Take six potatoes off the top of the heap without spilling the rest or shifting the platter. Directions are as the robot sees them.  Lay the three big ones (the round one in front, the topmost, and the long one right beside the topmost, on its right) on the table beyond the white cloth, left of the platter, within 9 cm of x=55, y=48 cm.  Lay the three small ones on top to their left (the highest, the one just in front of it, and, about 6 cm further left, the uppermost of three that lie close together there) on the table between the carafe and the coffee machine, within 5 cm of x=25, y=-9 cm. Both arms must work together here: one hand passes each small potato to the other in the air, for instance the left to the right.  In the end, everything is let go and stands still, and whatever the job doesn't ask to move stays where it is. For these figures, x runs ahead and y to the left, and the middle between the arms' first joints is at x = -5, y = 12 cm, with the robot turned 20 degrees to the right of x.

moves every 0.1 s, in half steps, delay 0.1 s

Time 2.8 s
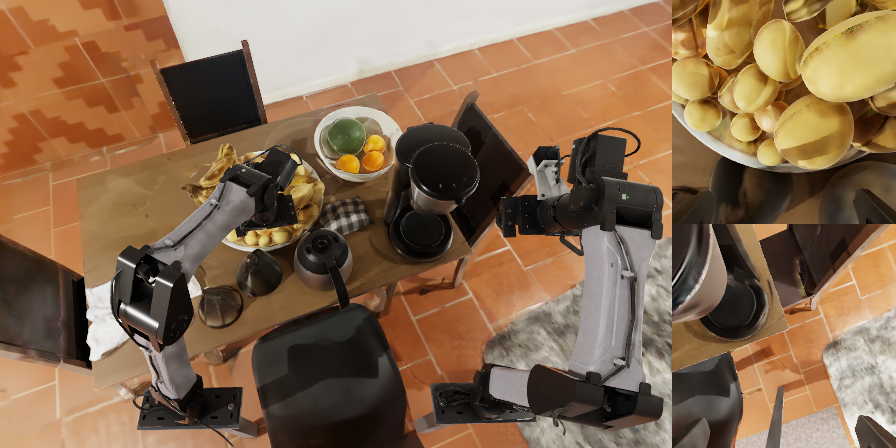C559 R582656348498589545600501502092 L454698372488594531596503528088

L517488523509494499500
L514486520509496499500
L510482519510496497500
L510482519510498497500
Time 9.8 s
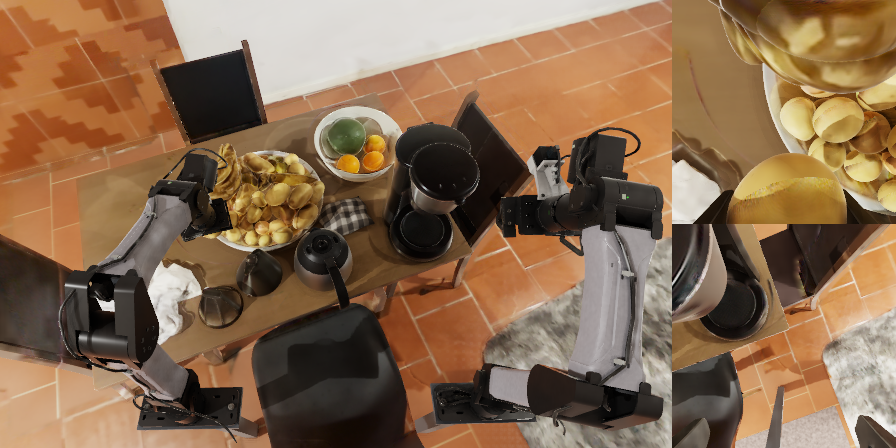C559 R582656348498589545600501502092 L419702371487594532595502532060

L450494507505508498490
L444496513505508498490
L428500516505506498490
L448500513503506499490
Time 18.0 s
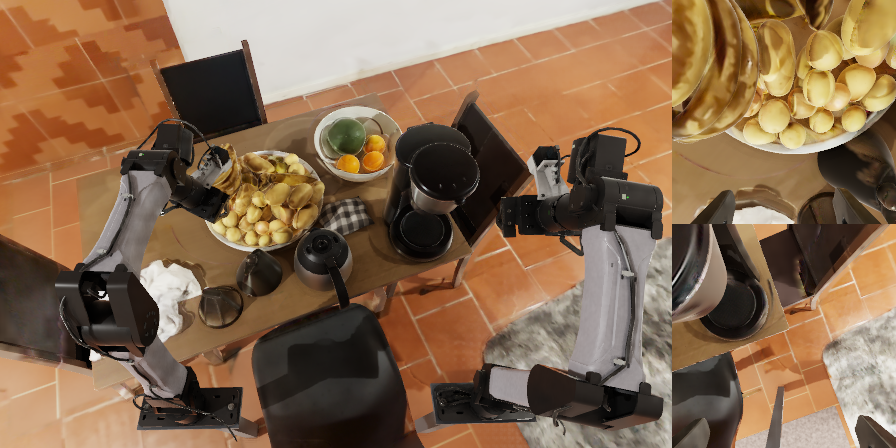C559 R582657348498589545600501502092 L429687375517594530588500452063

L568498534503526499500
L585504542503530499500
L567500531503524499500
L563498532503524499500
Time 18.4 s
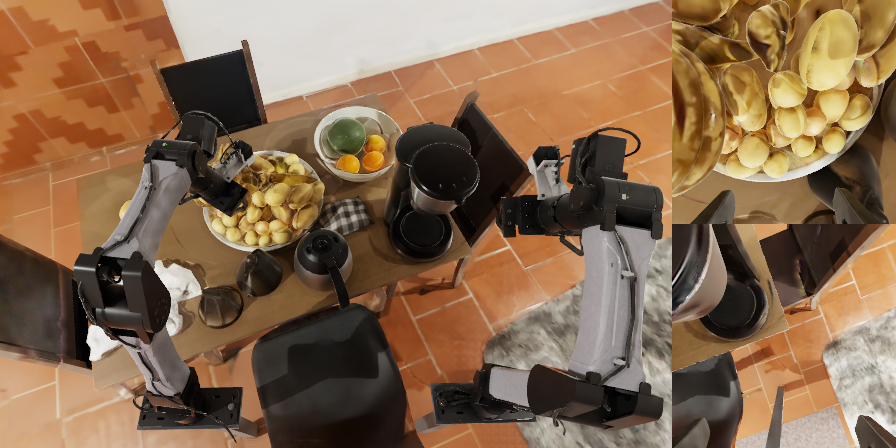C559 R582657348498589545600501502092 L439688381521594528581500441063

L558496532503522499500
L561500536503524499500
L558504528503522499500
L549500524503518499500
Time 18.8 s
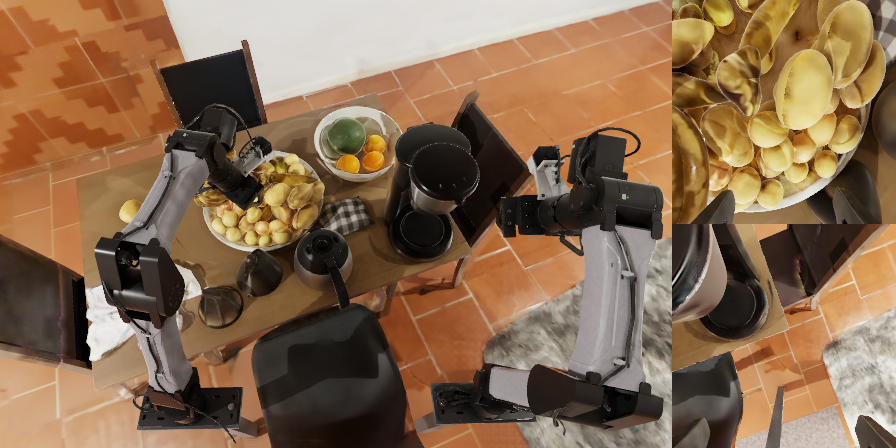C559 R582657348498589545600501502092 L447690386524594525574500432063

L542494520503514499500
L536492518503512497500
L533494514503512497500
L532494512503512499500
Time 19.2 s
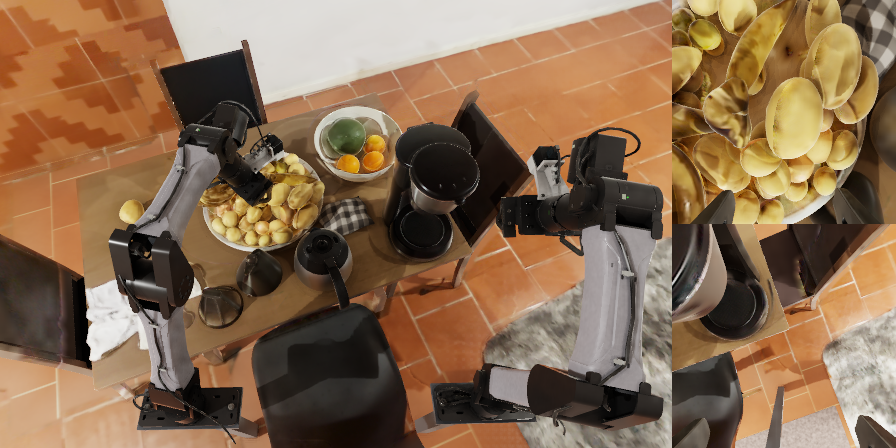C559 R582657348498589545600501502092 L451691389525594524570500429063

L533496510501510498500
L533496510501510498500
L530496511501510498500
L525494507503508499500
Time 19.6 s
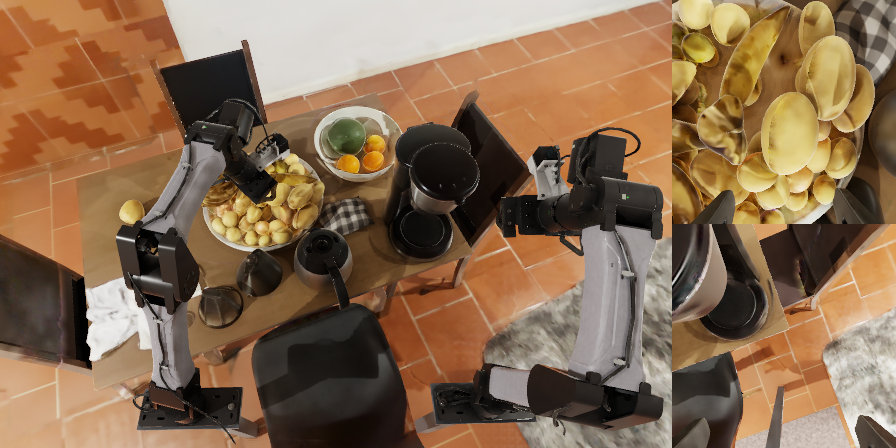C559 R582657348498589545600501502092 L453692391526594523568500427063

L520492503503506499500
L518492503503506499500
L516492502
L516490502
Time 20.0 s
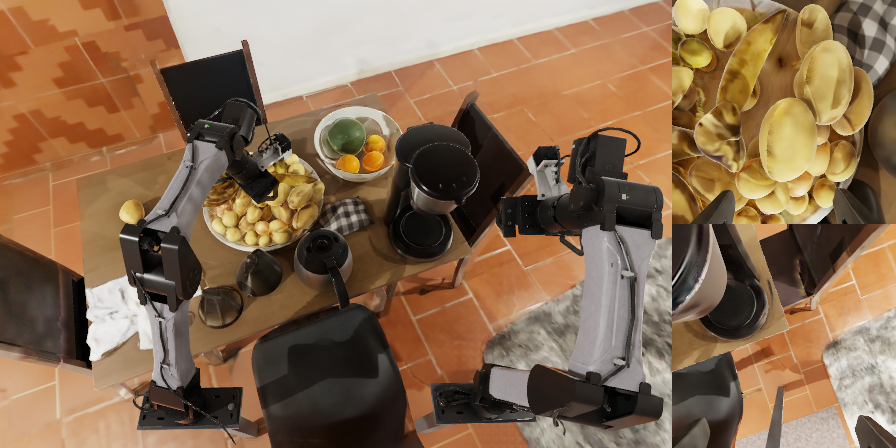C559 R582657348498589545600501502092 L454692391526594523567500426062

L516490502
L515494501
L508498501
hold
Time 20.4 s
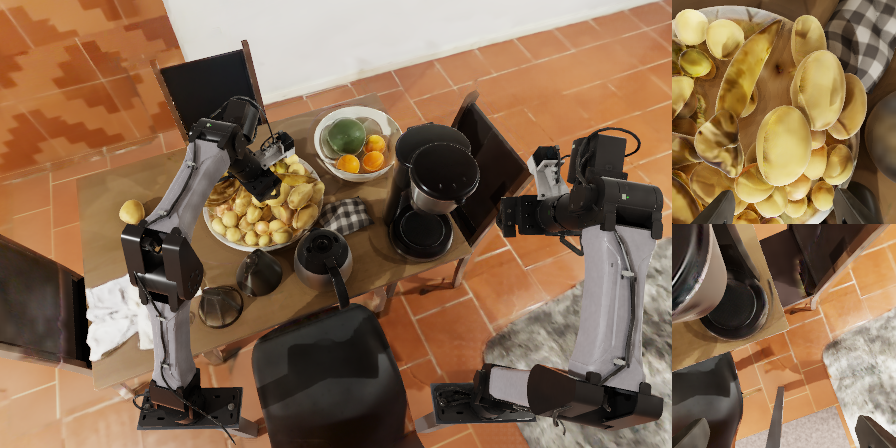C559 R582657348498589545600501502092 L456691391527593524565500424062

hold
hold
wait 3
L506518502501498498495
L511534506501498498495
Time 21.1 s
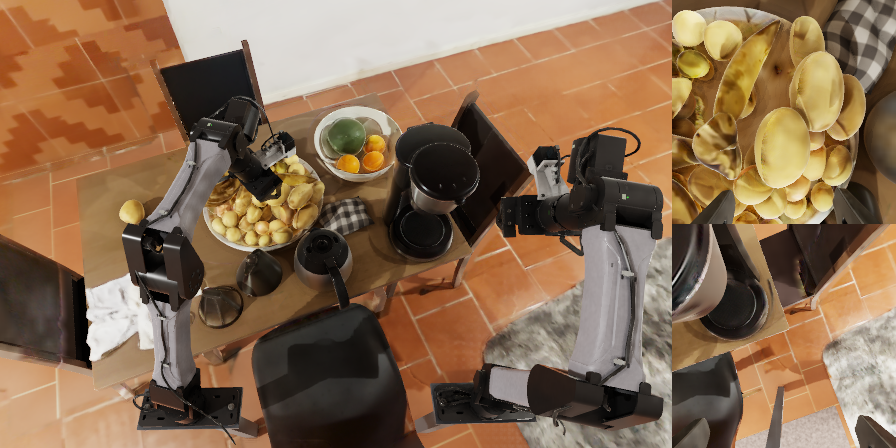C559 R582657348498589545600501502092 L456691392527593524565500424061

L511538500
L509542493493498502500
L508542496494496500500
L505548498494496500500
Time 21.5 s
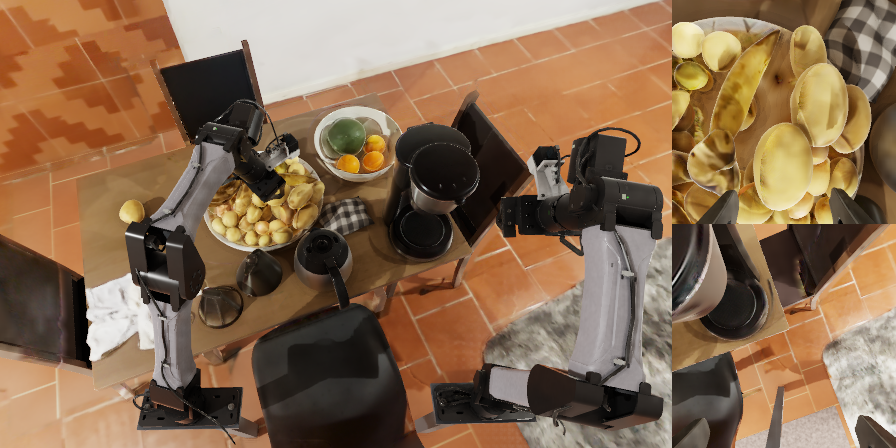C559 R582657348498589545600501502092 L459693393528592526564502423058

L502548494491496501500
L500544494491496501500
L501538496493496502500
L501538496493496502500
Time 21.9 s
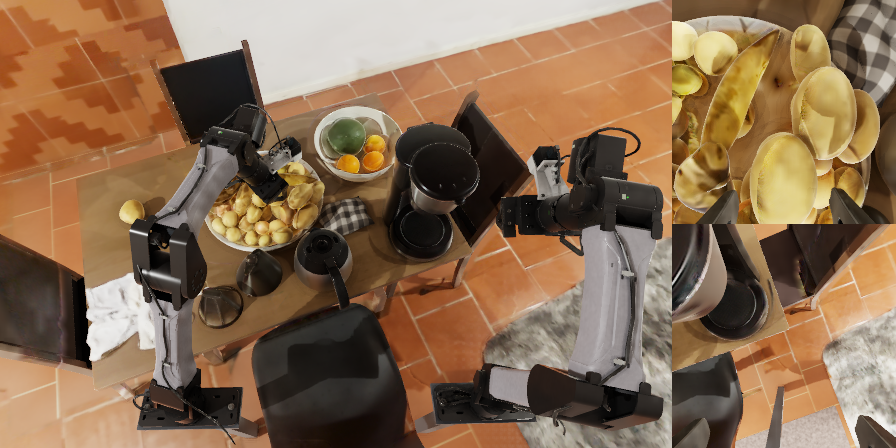C559 R582657348498589545600501502092 L459697394528593525564502423058

L502538494493494502500
L500538496493494502500
L496536499493494502500
L494532498493494502500
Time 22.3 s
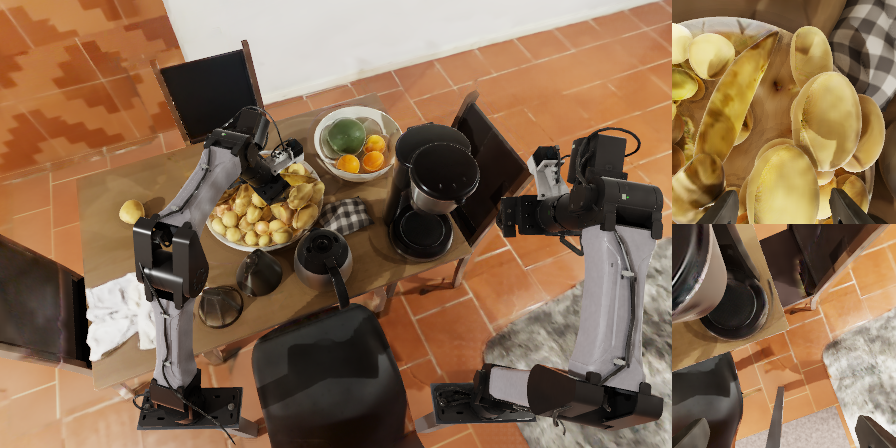C559 R582657348498589545600501502092 L460699395528592525564501423058

L493528495493494502500
L493520495496494500500
L493518495496494500500
L494518493496494500500
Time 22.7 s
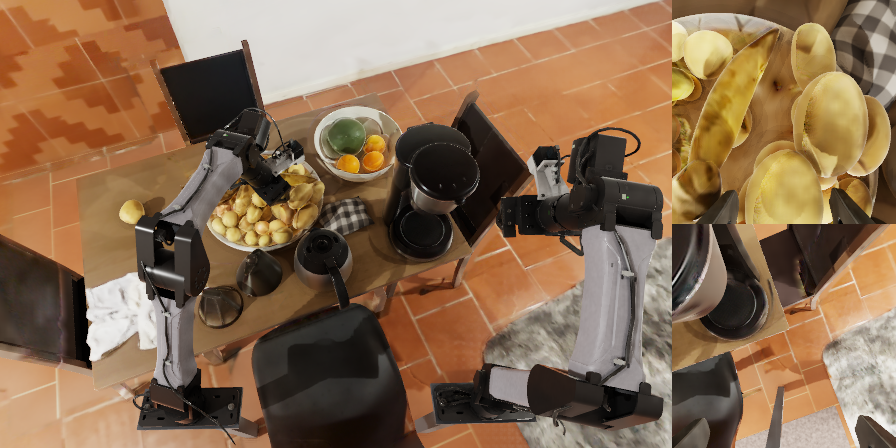C559 R582657348498589545600501502092 L461701395528593525564501423058

L494514493496496500500
L495508496
L496500500
hold
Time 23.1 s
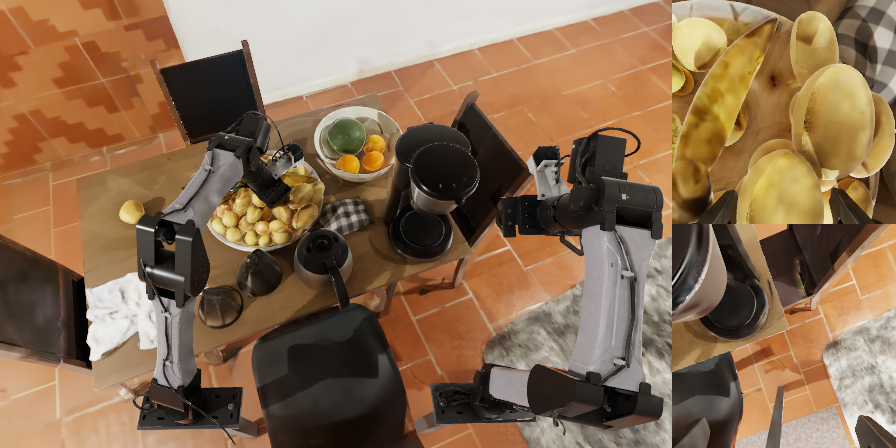C559 R582657348498589545600501502092 L460703394528593523565499424058

hold
hold
L500498500500500500460
L498498499500500500460
L500498500500500500460
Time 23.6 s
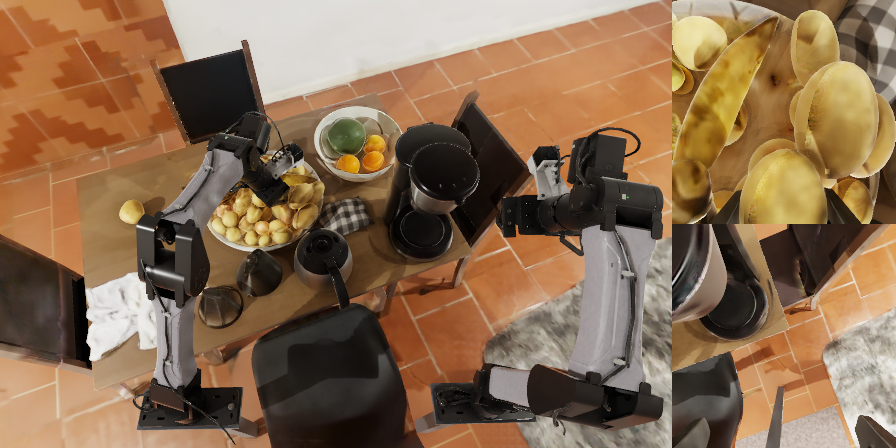C559 R582657348498589545600501502092 L460703394528593523565499424046

L500498500500500500460
L500498500500500500460
L500486500
L499472502
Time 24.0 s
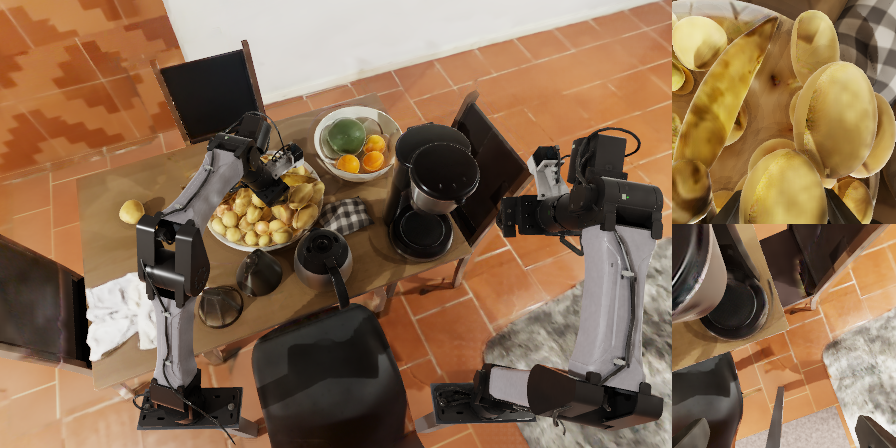C559 R582657348498589545600501502092 L460704394528593523565499424046

L497448503
L495426509507500498490
L474432495509490499490
L449450481509482499490
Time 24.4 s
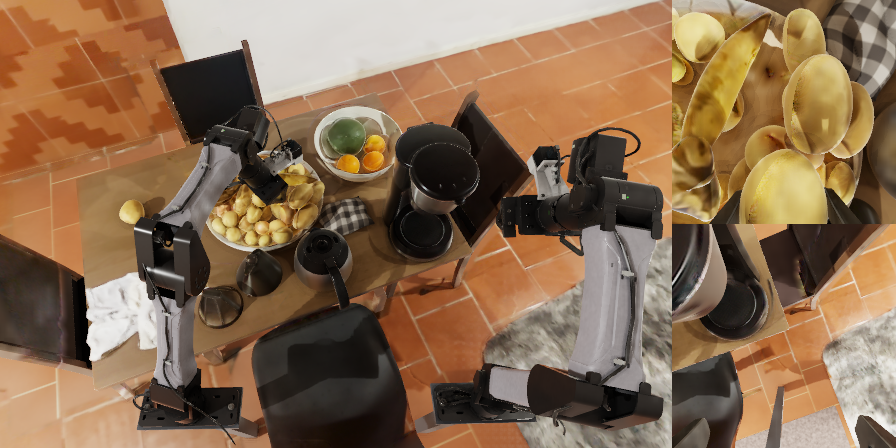C559 R582657348498589545600501502092 L460698392527594520566497425046

L440458471507478498490
L430450465511474500490
L427450462513470500490
L421460454510468502490
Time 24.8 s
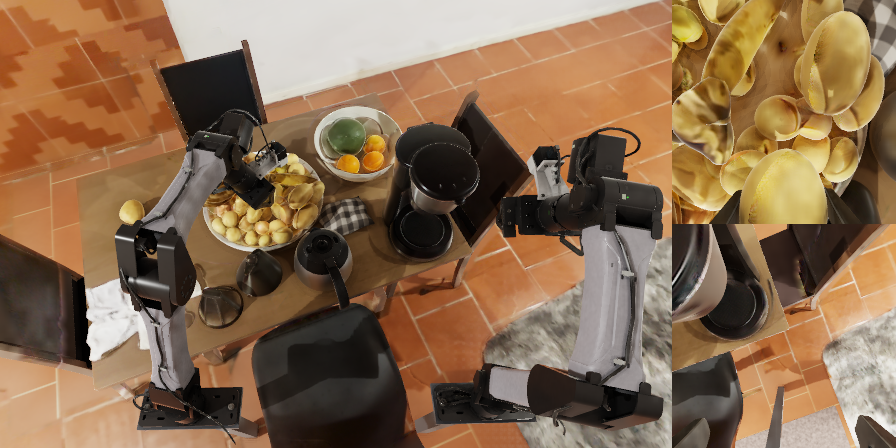C559 R582657348498589545600501502092 L451697387525594522573497432046

L441466469508476501490
L438470471507474503490
L433474467507472503490
L421474455507468503490
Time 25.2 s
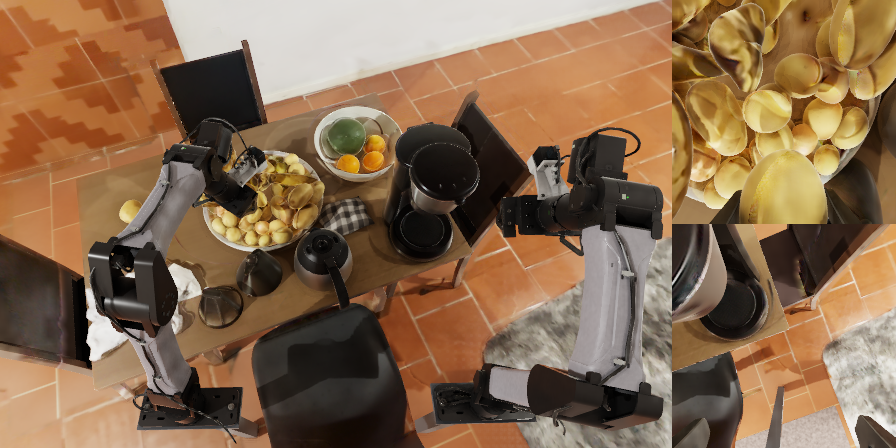C559 R582657348498589545600501502092 L442695381522594525581497442046

L440468471510476502490
L439472475509476503490
L430482476507474503490
L414488468507468503490
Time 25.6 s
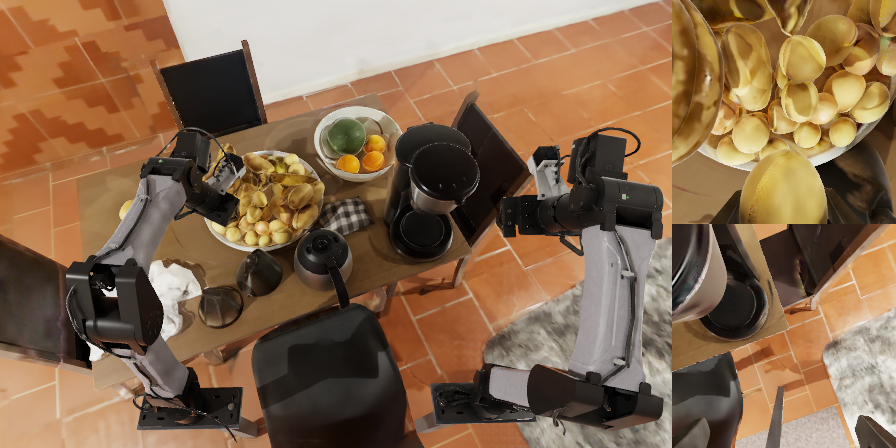C559 R582657348498589545600501502092 L431695374518594528589497455046

L435482480507474503490
L436486489507476505490
L429494495507474505490
L410504494507468505490
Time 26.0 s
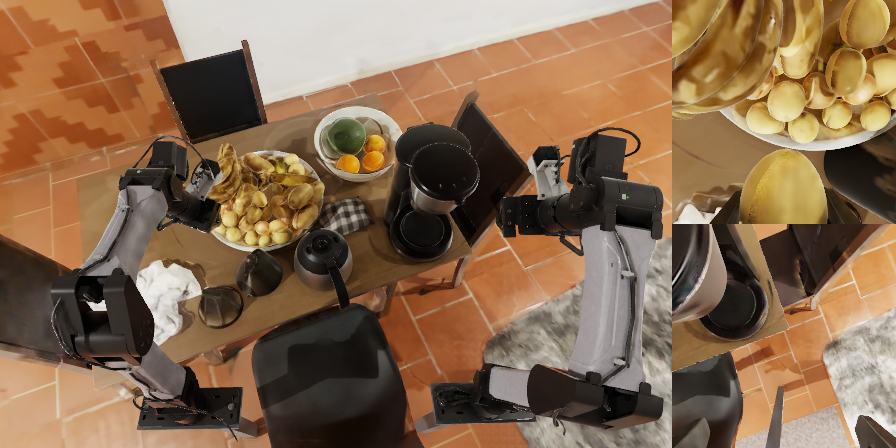C559 R582657348498589545600501502092 L421696372514594531594497466046

L434496495507476505490
L435494497507478505490
L429494501507476505490
L412502501507470505490
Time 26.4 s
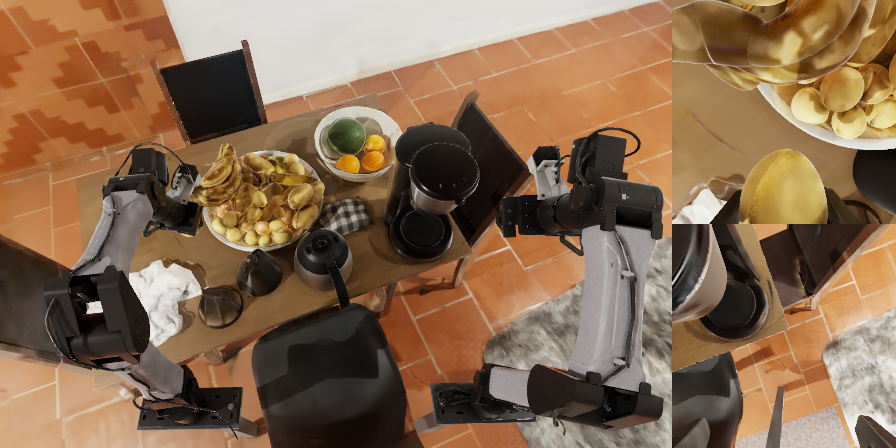C559 R582657348498589545600501502092 L410699372509594532598498479046

L434500499505476504490
L435506497503478503490
L428510499501476503490
L410518501500470504490
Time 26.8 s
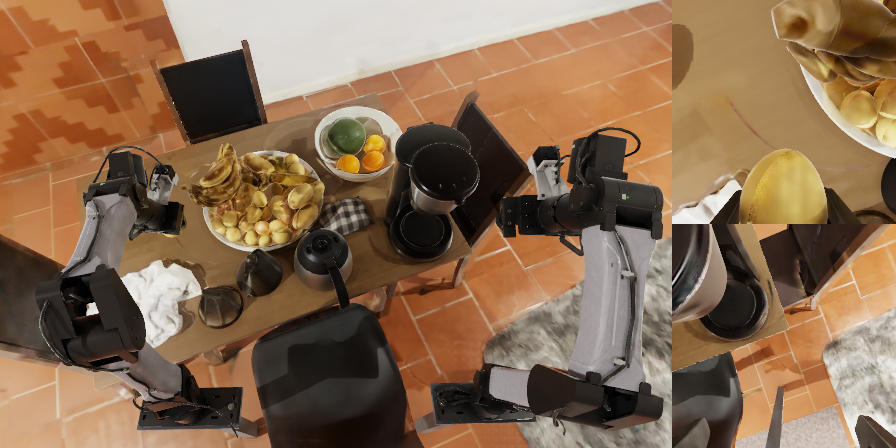C559 R582657348498589545600501502092 L399699372504593536600498492046

L436518500499478504490
L436518500499478504490
L427516501499474502490
L408520502499468504490
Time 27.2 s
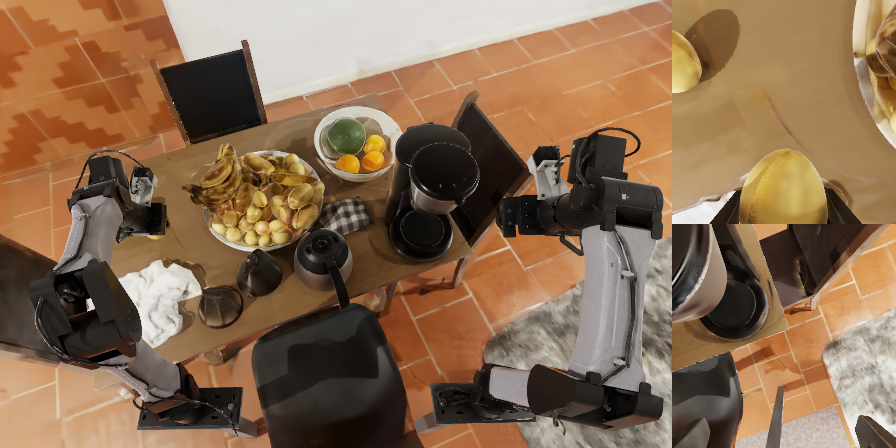C559 R582657348498589545600501502092 L387702372499593536600498506046

L429512501499476504490
L429502508502478505490
L418494514506476507490
L400498516506470507490
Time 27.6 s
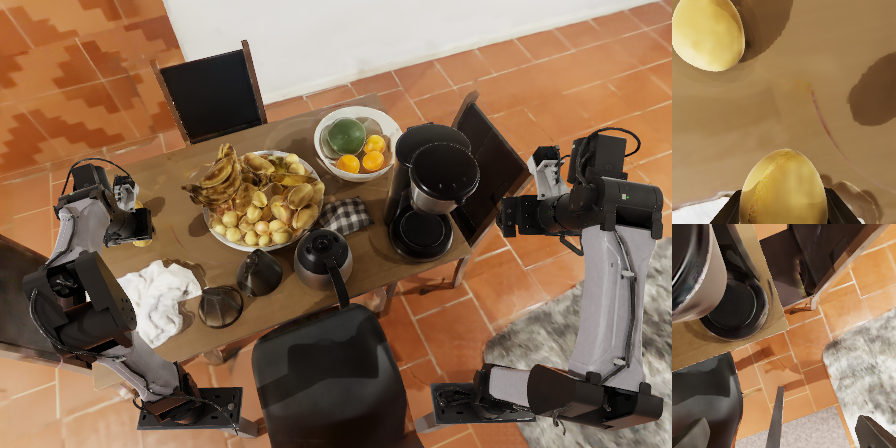C559 R582657348498589545600501502092 L378707370497594533598498517046

L424494514504476506490
L427496513504476508490
L417496516505474508490
L405500514505472508490
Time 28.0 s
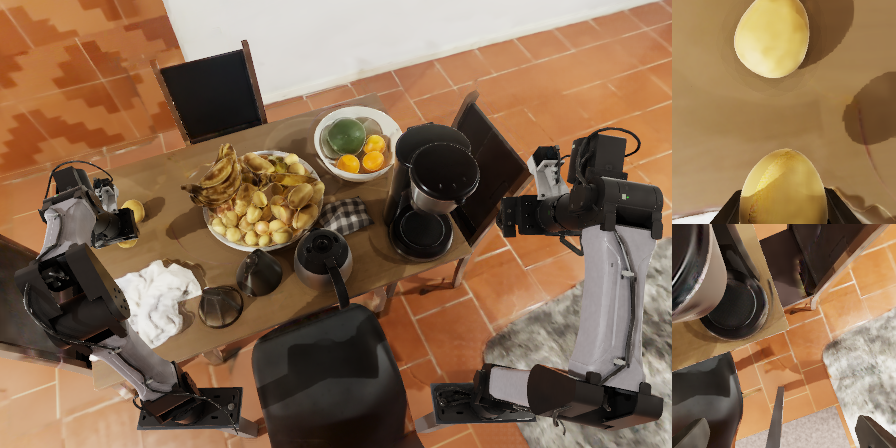C559 R582657348498589545600501502092 L368710371493594532596497529046

L415516511504474508490
L431526513504480508490
L454518515502486507490
L468520512502492505490
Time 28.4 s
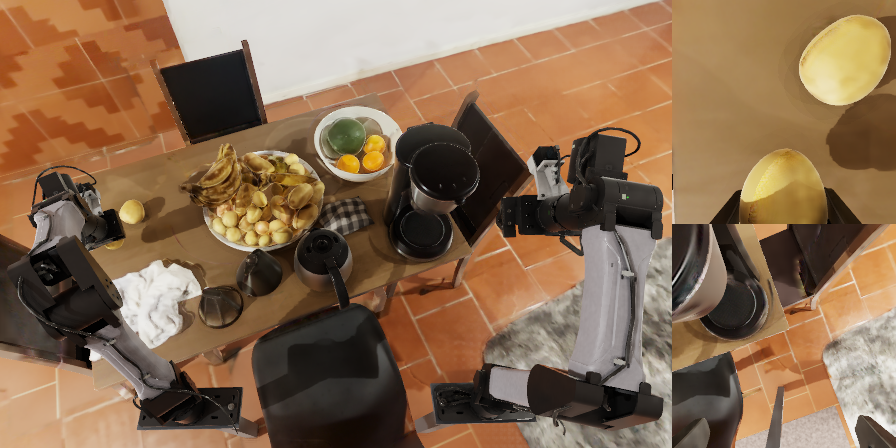C559 R582657348498589545600501502092 L357715372488594532592498540046

L472518513502494507490
L475520510502496507490
L482524502499496504490
L484524498
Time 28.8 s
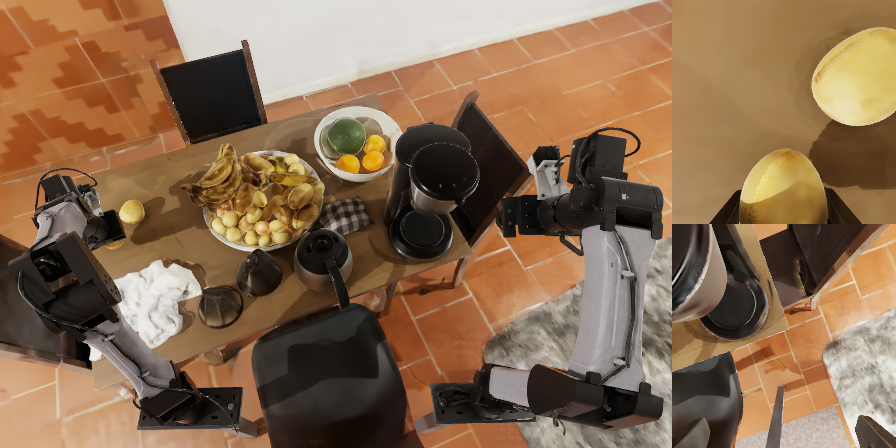C559 R582657348498589545600501502092 L355718374487593533591498541046

L487524495
L488528493497496503490
L489528494
L490524492497496503490
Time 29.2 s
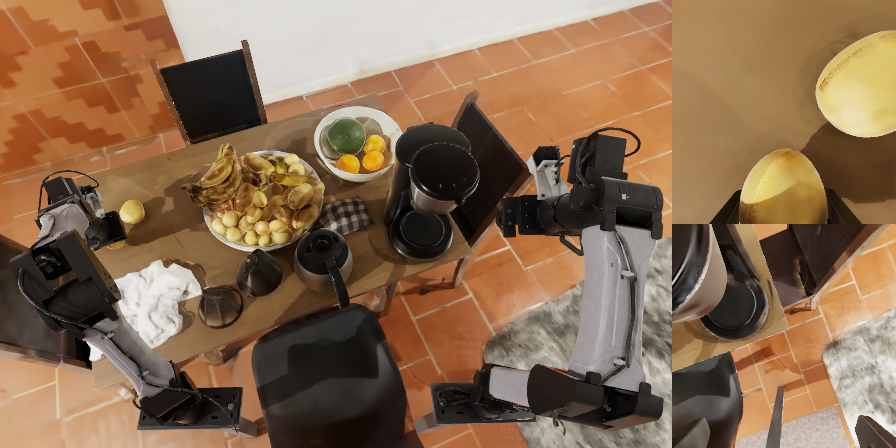C559 R582657348498589545600501502092 L355721375486593534591498542046

L490522492495496502490
L489520494495496502490
L489516494
L489512496
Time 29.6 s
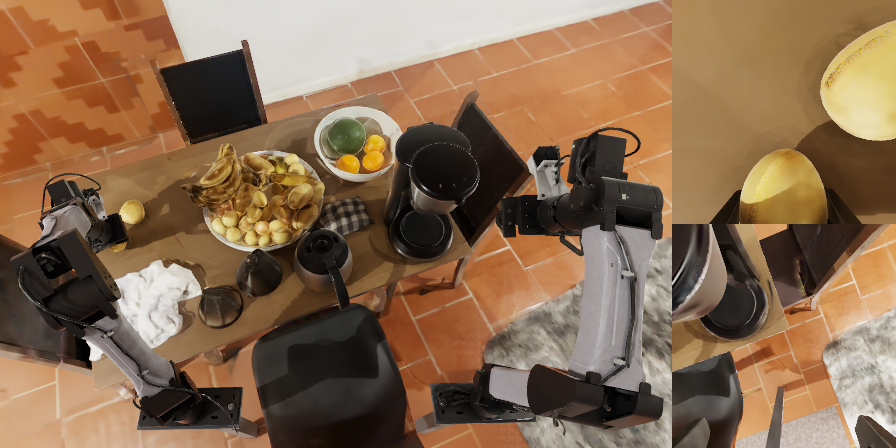C559 R582657348498589545600501502092 L355723375487593533591498542046

L489506496
L489506496
L489506496
L489506496
L491506497
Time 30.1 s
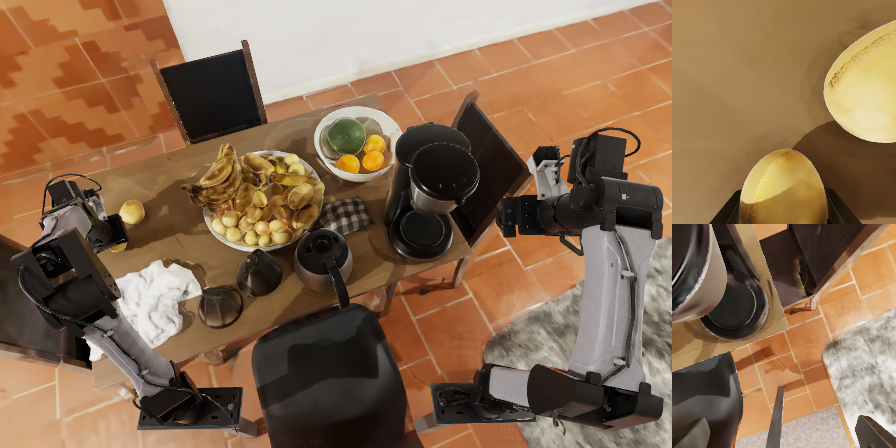C559 R582657348498589545600501502092 L354724374486593533591499542046

L493504497
L494502498
L496500499
hold
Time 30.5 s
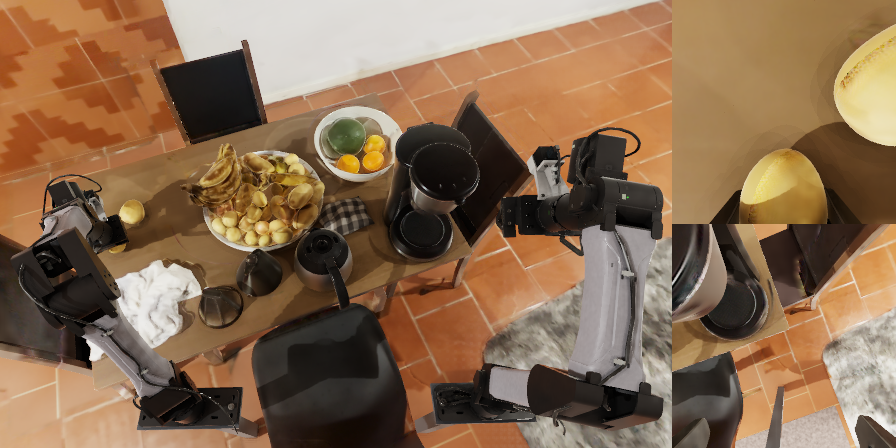C559 R582657348498589545600501502092 L353725374485594532590500543046

hold
hold
hold
L500500500502500501517
L500500500502500501516
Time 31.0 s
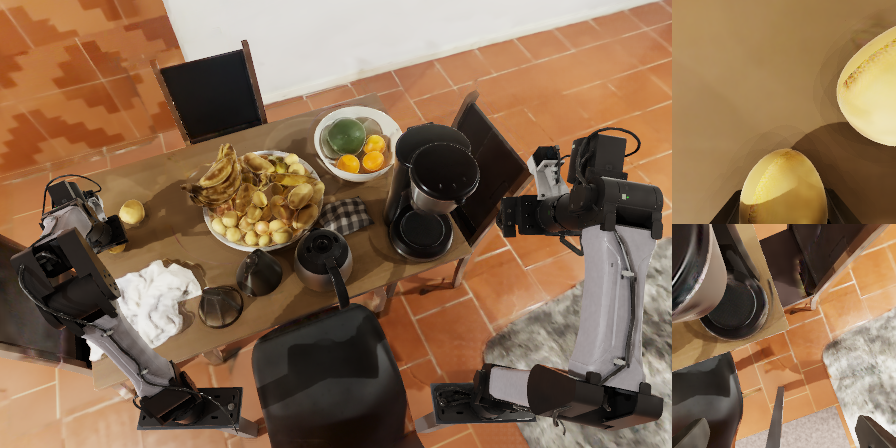C559 R582657348498589545600501502092 L353725374484593532590500543047

L501500498501500498514
L504502495
L503500497
L505500498
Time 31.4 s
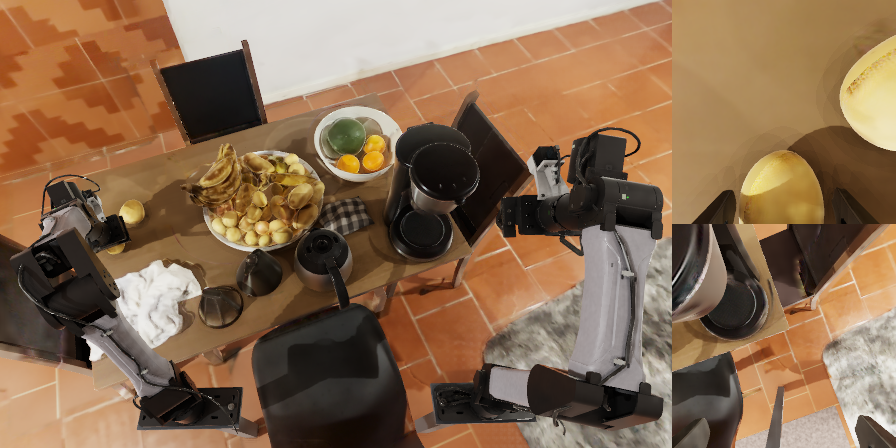C559 R582657348498589545600501502092 L352725374484593533590500544061

R481504493505496504500 L506480496
R463508486511490506500 L507462494
R437510474515484510500 L504440500
R417506465520480514500 L498416510509502505500
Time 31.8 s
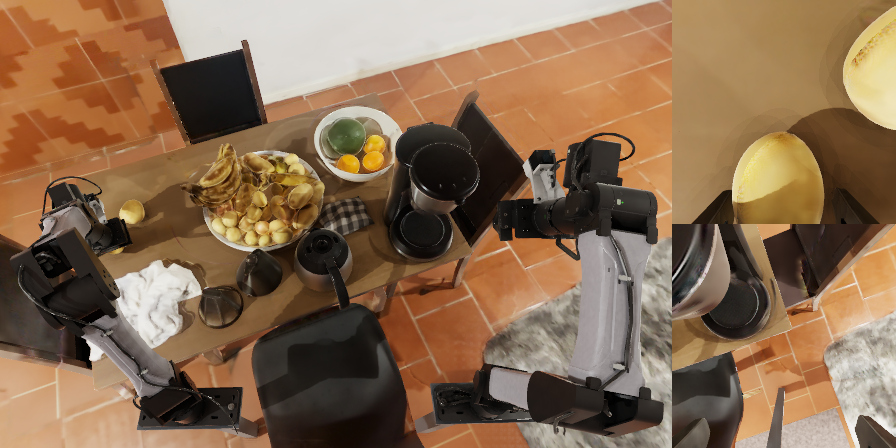C559 R580659347496588547600502504092 L355726371487595527590499544061

R415504464522480517500 L492396521514502509500
R414508466521480518500 L508392529519506513500
R414512468519480518500 L530400528519510513500
R414516468517482517500 L545414521515510512500
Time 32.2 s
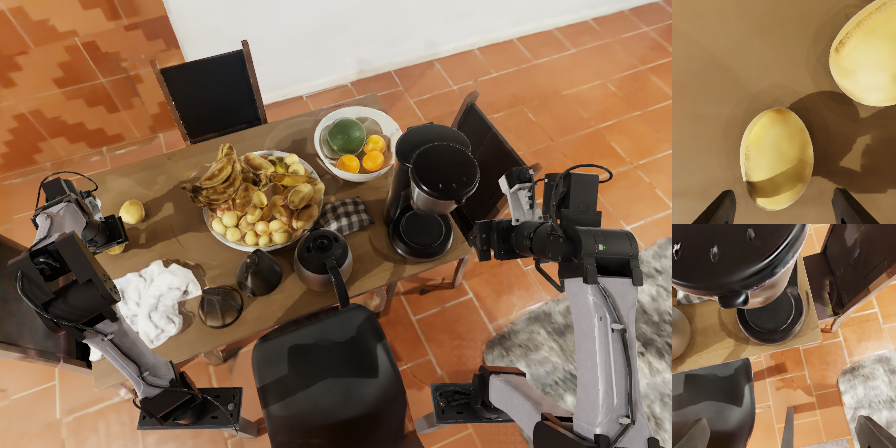C559 R567660342485581557598506517092 L356718370487595528590499544061

R415514470517482517500 L570432518510514508495
R418516474516484519500 L584450510506516507495
R424516476517486517500 L588460505506516507500
R428520482515486516500 L588458503505514508500
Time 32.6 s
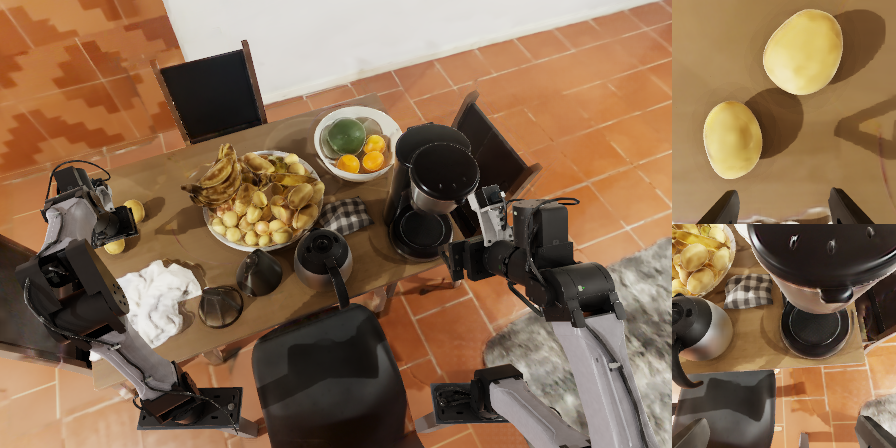C559 R552662338469571563594512532092 L367711372488594532593500536057

R430520489516488514500 L587456507507514509500
R433520492514488514500 L585454508509514510500
R433522496515490512494 L585458506508514507500
R435520503517490513494 L583460505508512507500
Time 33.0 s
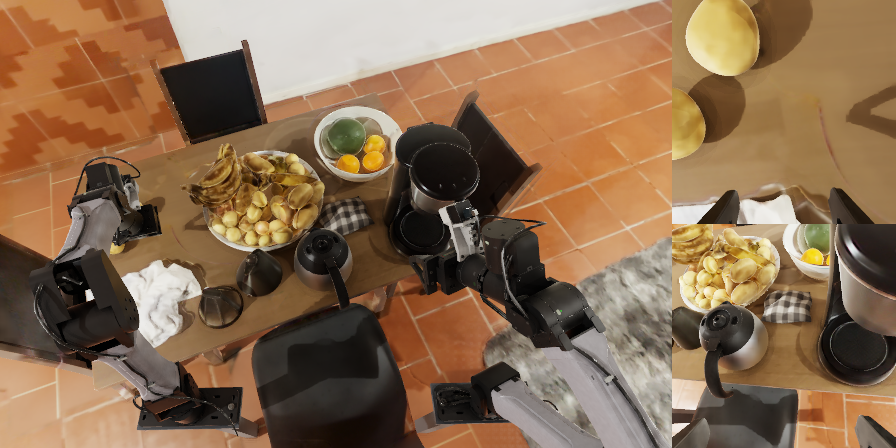C559 R538664336455561566588515546091 L382708373489594534596502527057

R436522506515488510500 L583460505508512507500
R438524513515488510500 L584462504508512507495
R434524516515486510500 L586462504508512507495
R434526518515486510500 L584464504508512507500
